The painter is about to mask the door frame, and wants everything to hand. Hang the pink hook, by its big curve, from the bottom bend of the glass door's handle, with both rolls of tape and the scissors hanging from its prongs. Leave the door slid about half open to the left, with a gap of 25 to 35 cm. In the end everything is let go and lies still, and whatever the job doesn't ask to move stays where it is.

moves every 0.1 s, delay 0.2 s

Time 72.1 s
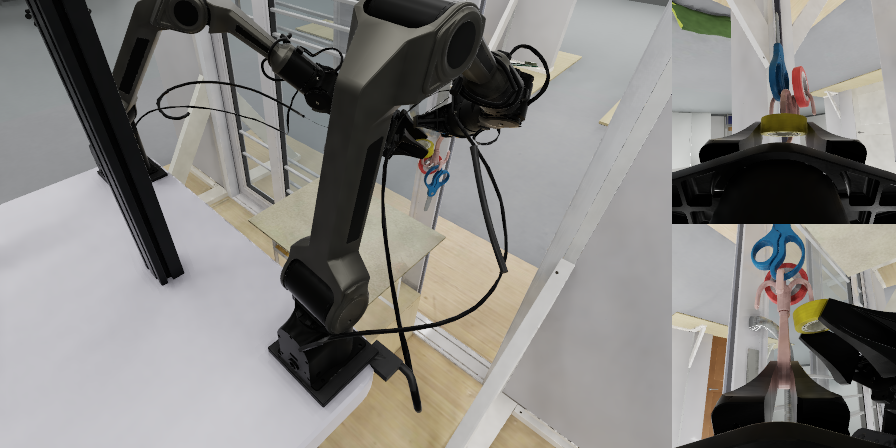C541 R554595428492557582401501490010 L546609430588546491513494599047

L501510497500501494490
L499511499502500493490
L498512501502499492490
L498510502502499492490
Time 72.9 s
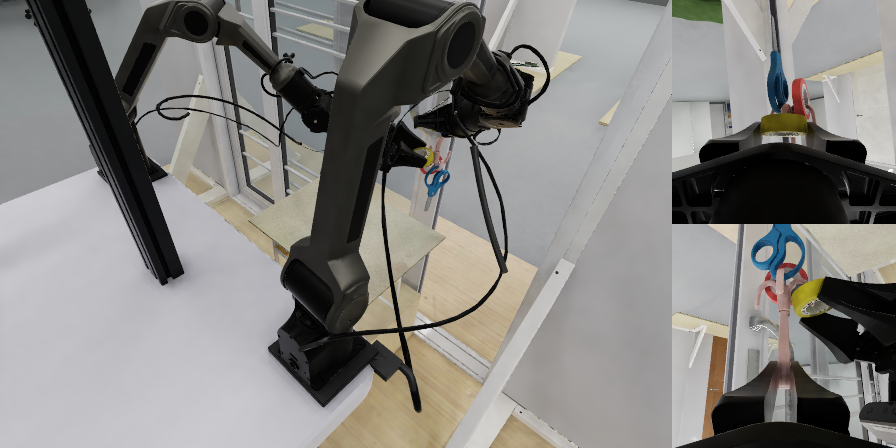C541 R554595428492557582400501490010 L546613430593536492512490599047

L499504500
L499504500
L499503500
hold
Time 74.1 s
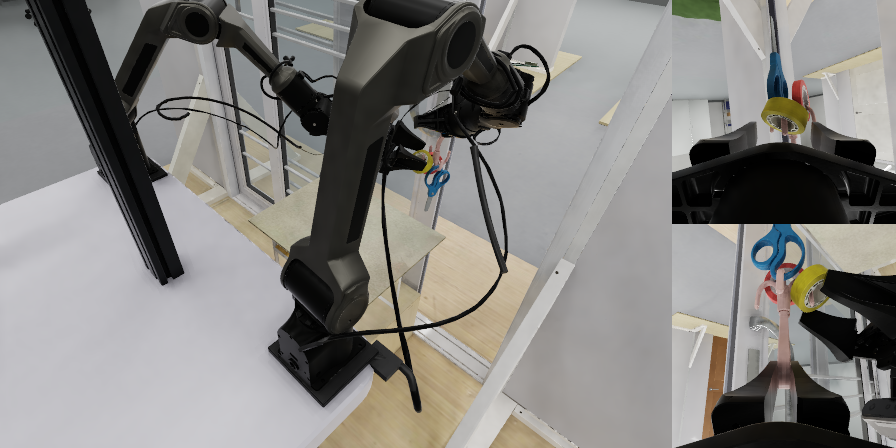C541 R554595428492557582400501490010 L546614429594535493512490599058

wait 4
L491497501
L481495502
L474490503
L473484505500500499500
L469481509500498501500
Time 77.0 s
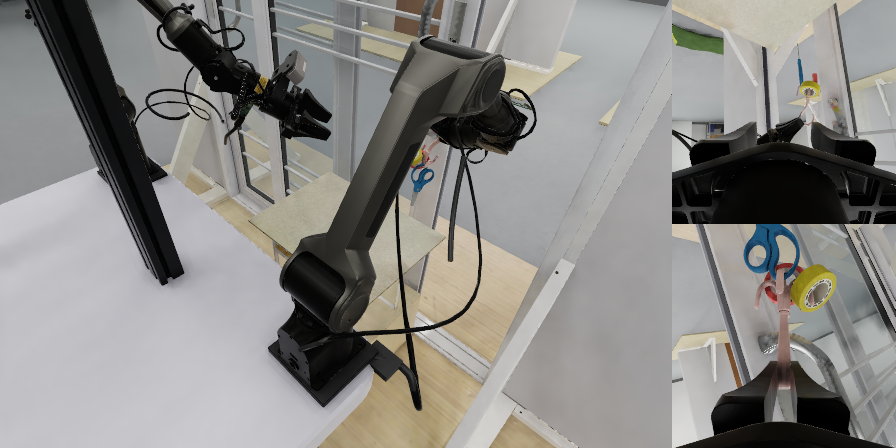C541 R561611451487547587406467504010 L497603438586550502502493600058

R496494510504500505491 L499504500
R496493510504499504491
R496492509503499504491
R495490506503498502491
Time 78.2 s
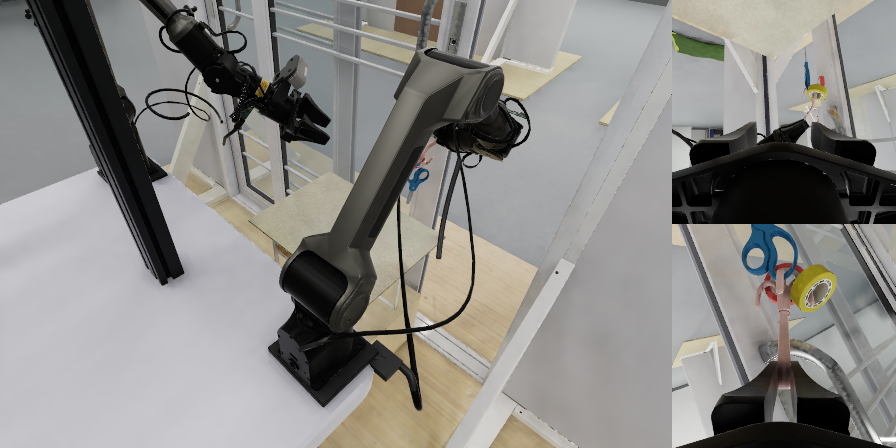C541 R560614455485545588409459505010 L497605439585553502502493600058

R500495501
hold
hold
hold
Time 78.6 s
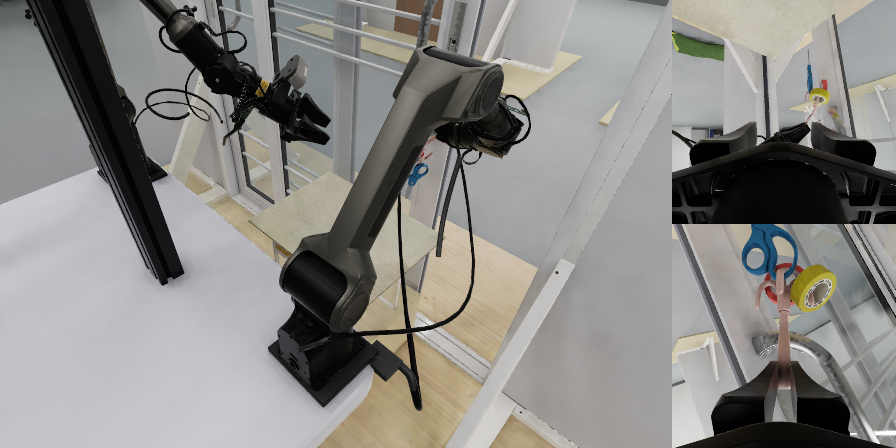C541 R560612456485543589409459504010 L497605439585553502502493600058

R501500505
R501499510
R502498515
R502502516
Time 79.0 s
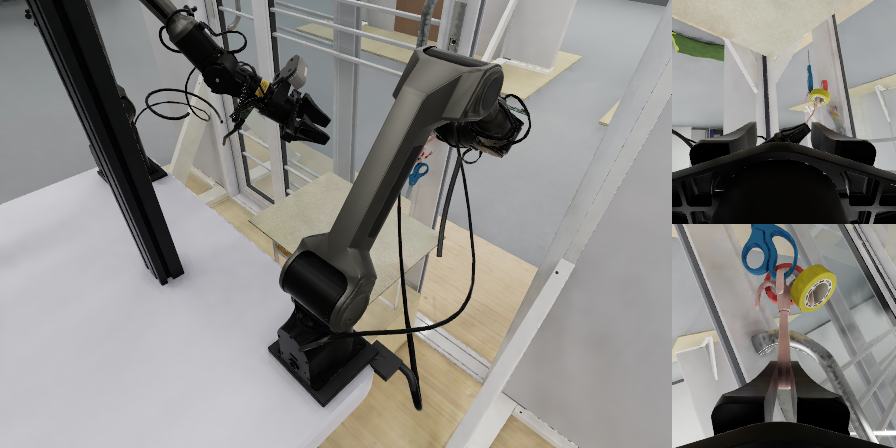C541 R560611456485542589408460503010 L497605439585553502502493600058

R502506514
R503508513
R503508512
R504509511498502500491
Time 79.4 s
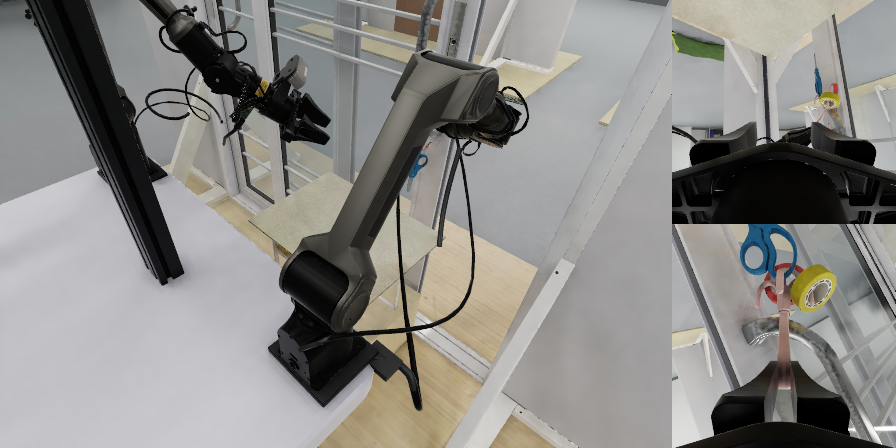C541 R559609462483541590409459501010 L497605439585553502502493600058

R504510509498502499491
R504509510498502499491
R504507510499503499491
R504506509499503499491
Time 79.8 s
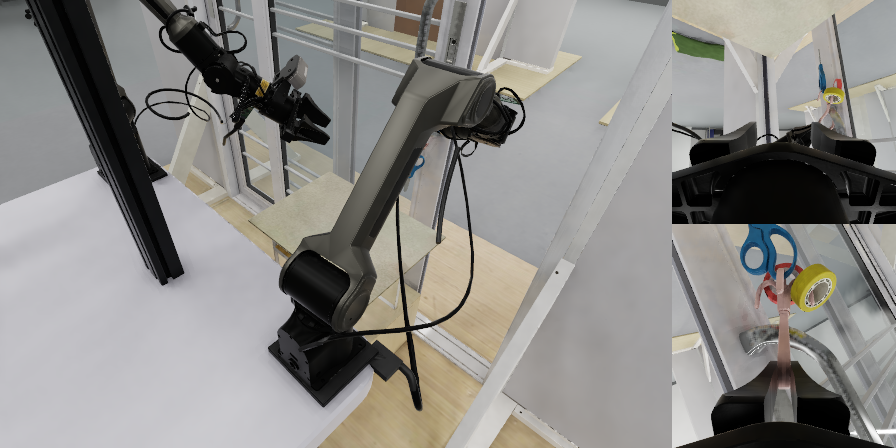C541 R559612465481542589409459501010 L497605439585553502502493600058

R504507508499503499491
R505507508500504499491
R505508505500504499491
R505509503500504499491
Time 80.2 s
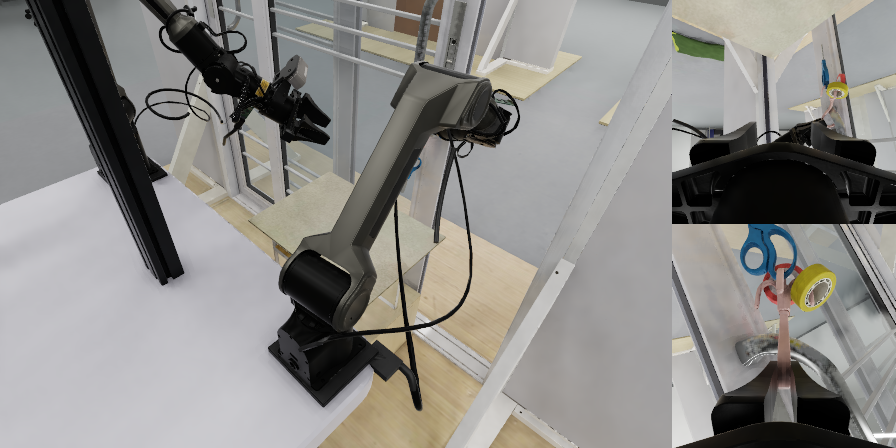C541 R557614467481543588409459500010 L497605439585553502502493600058

R505508502499503499491
R504510501499503499491
R504511499499503499491
R503511499499503499491
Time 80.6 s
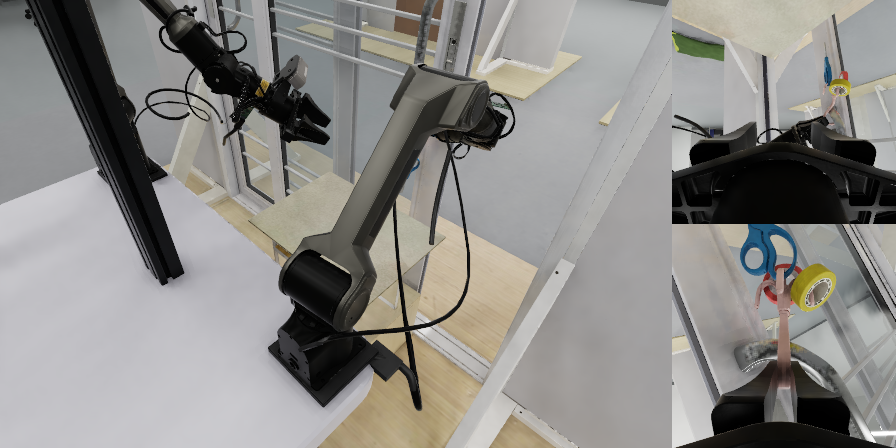C541 R557616468482542589409459501010 L497605439585553502502493600058

R503510499498503500491
R503509499498503500491
R503509499498502500491
R503508498498502500491
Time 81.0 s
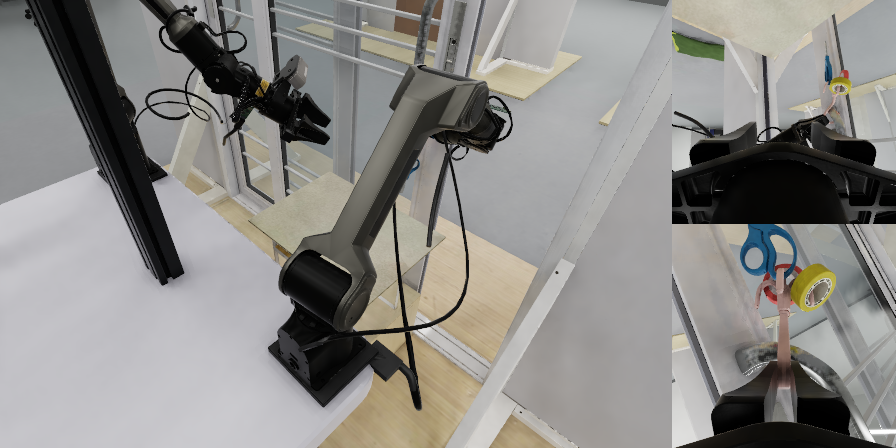C541 R557616468483541589409459501010 L497605439585553502502493600058

R504508498498502500491
R504507498
R503506499
R502504499
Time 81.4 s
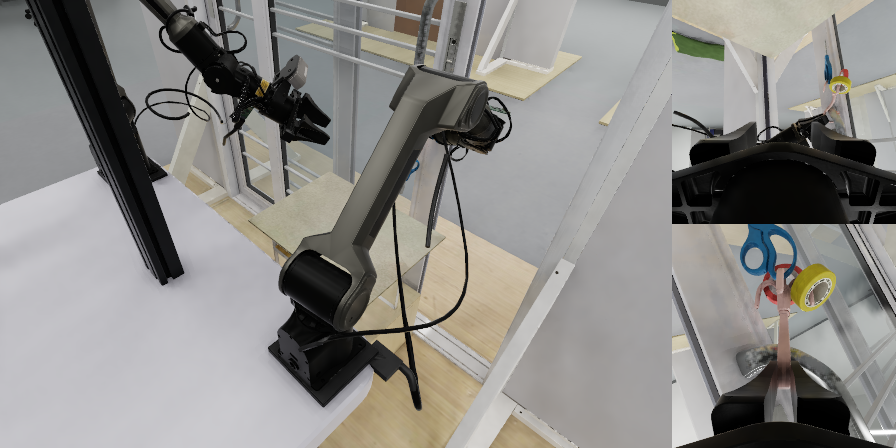C541 R557617468483542589409459502010 L497605439585553502502493600058

R501502499
hold
hold
hold
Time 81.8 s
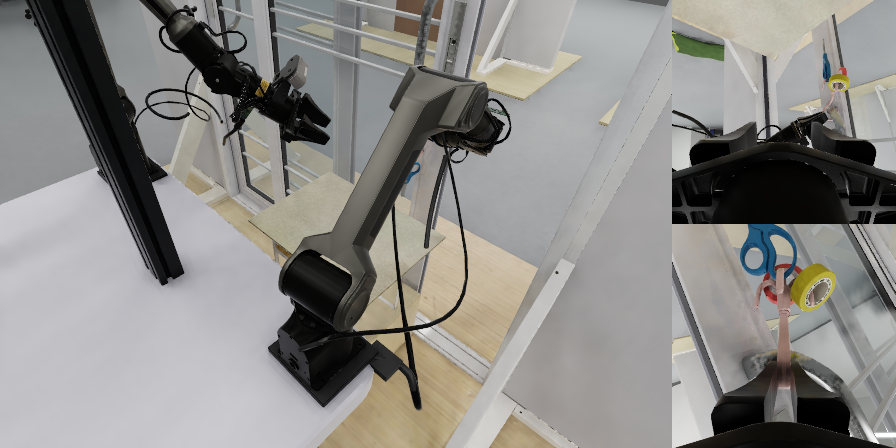C541 R557619467484543589409459503010 L497605439585553502502493600058

hold
R500500500500500500515
R500500500500500500515
R500500500500500500511
hold
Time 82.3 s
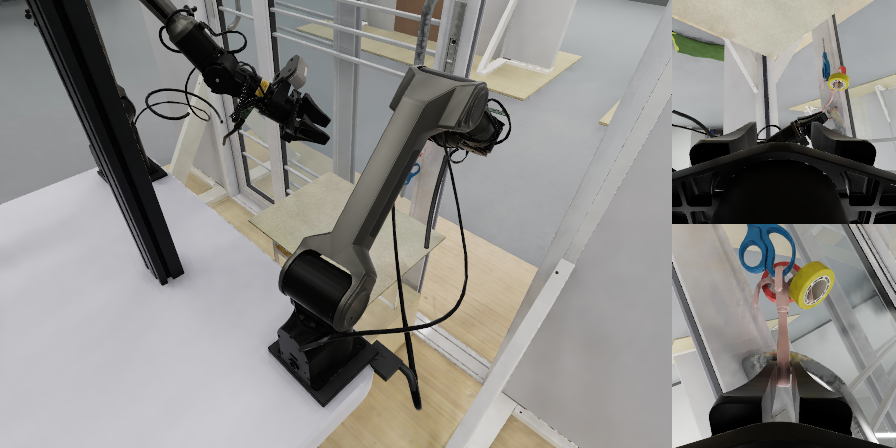C541 R557619467484543589409459503018 L497605439585553502502493600058

hold
hold
R502497492
R504493484
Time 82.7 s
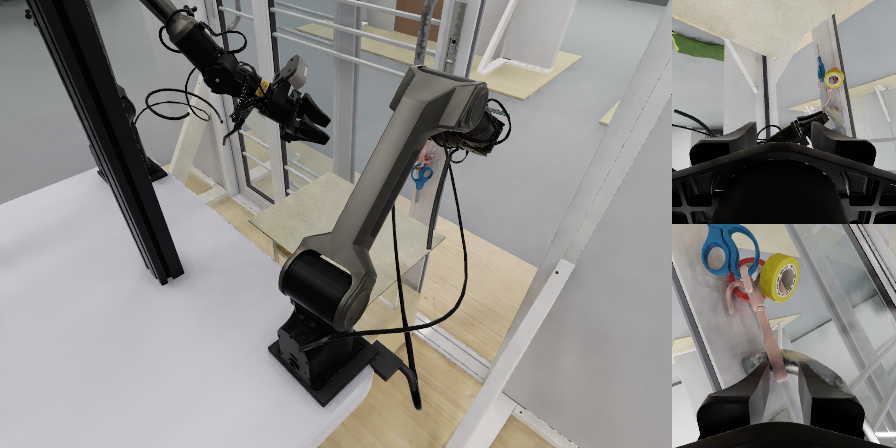C541 R557618467484543589409459504023 L497605439585553502502493600058

R503490479
R505486476
R503476475502499498500
R500467474502499498500
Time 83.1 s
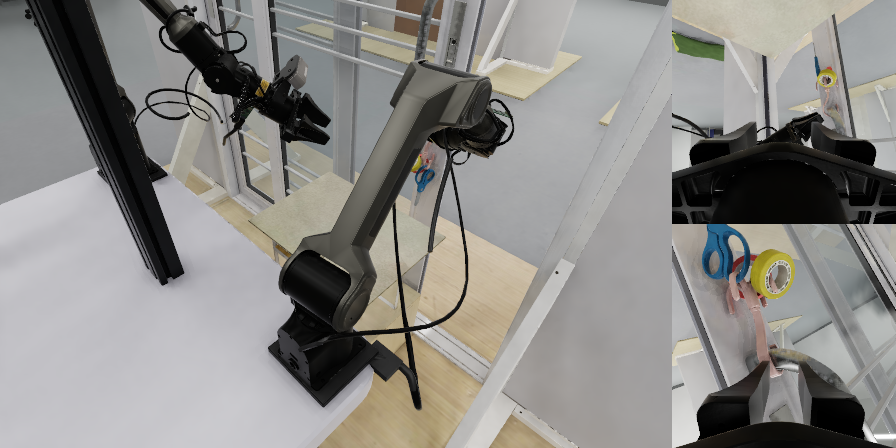C541 R558617462485544589409459505023 L497605439585553502502493600058

R494453472504500497500
R490443471505500496500
R485440468506500495500
R483441466506501495500
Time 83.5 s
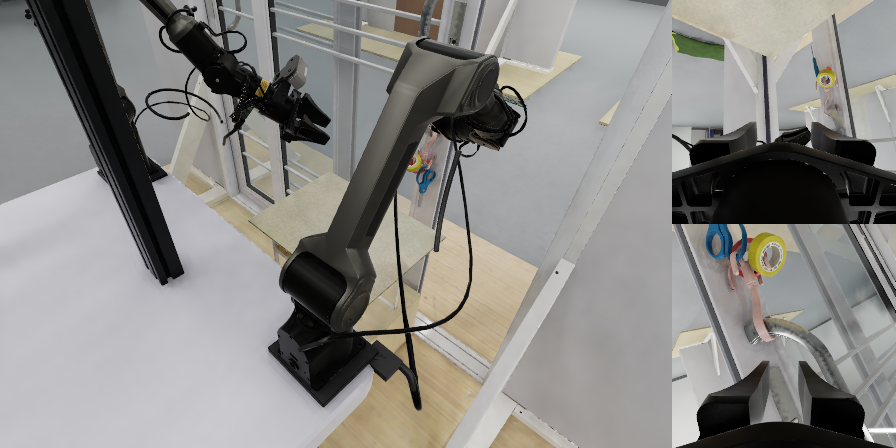C541 R558603454488541590408462505023 L497605439585553502502493600058

R480447462505501495500
R478451460505502495500
R485471473503501497500
R493491487
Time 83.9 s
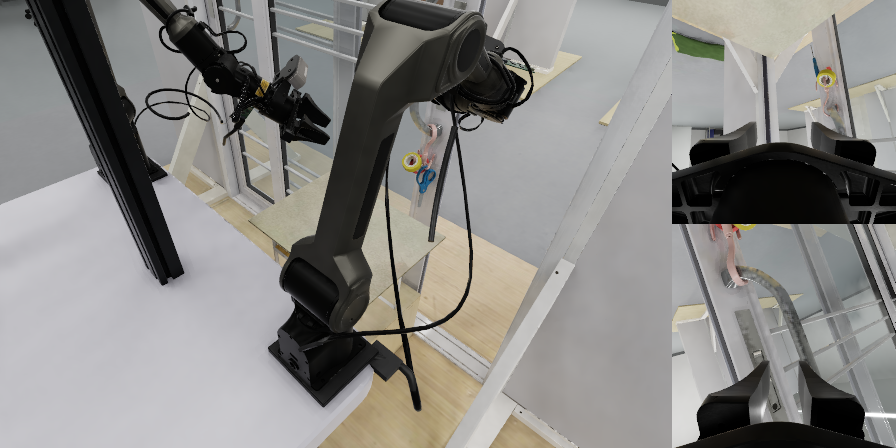C541 R552581442493535594405468504023 L497605439585553502502493600058

R500506497
R502511499498500502500
R503511499498500502500
R502511500498500502500
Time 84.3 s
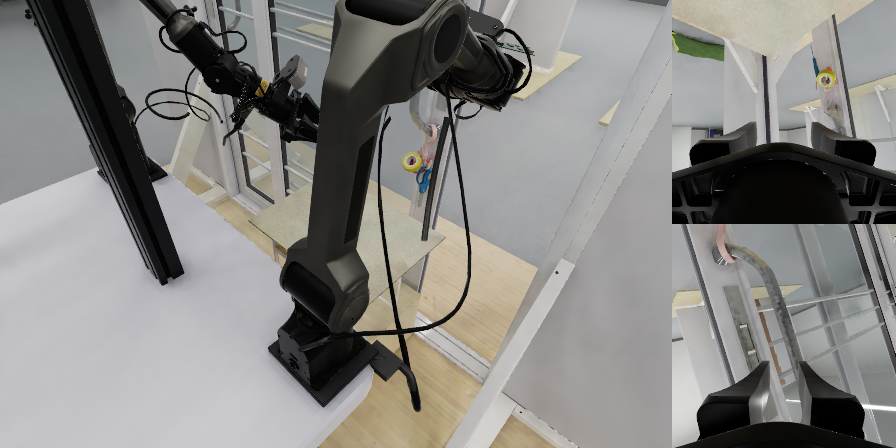C541 R550576439494532594405470504023 L497605439585553502502493600058

R502510500
R501509500
R500506500
R500503500
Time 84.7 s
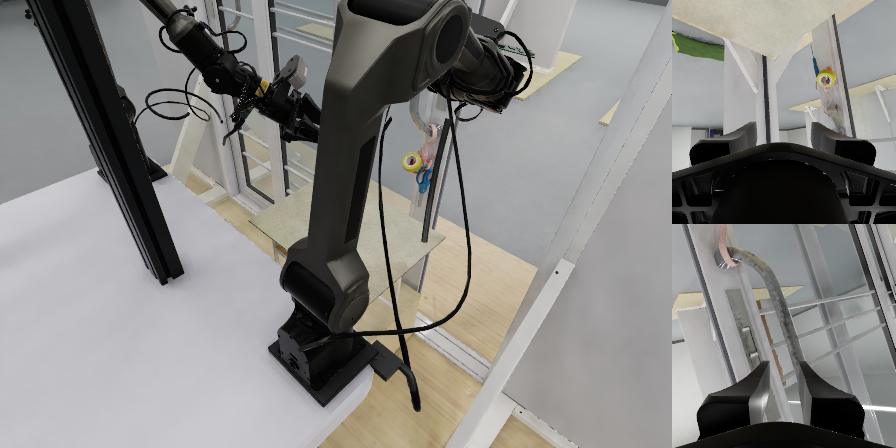C541 R550577439494533594405469504023 L497605439585553502502493600058

hold
hold
hold
hold
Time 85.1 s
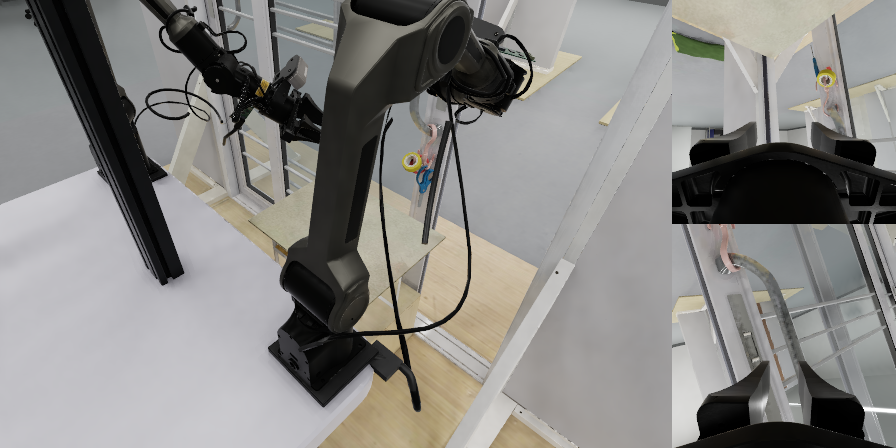C541 R550578439493534594405469504023 L497605439585553502502493600058

hold
hold
hold
hold
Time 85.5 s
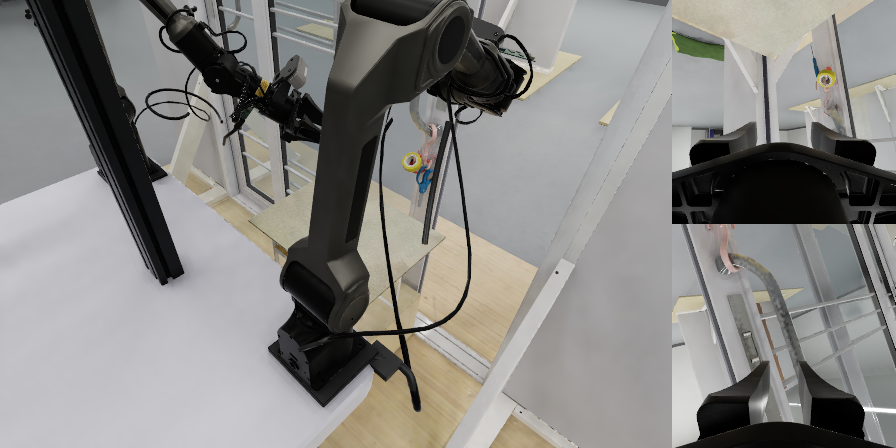C541 R550578439493534594405469504023 L497605439585553502502493600058

hold
hold
hold
hold
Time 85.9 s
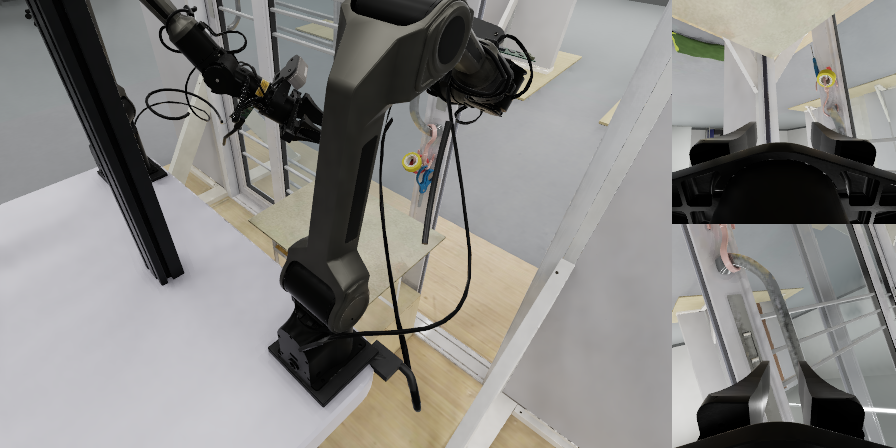C541 R550578439493534594405469504023 L497605439585553502502493600058

hold
hold
hold
hold
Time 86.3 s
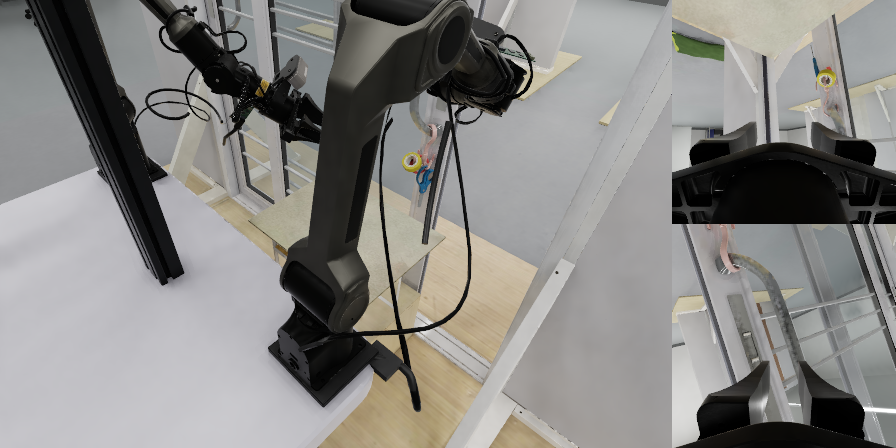C541 R550578439493534594405469504023 L497605439585553502502493600058

done
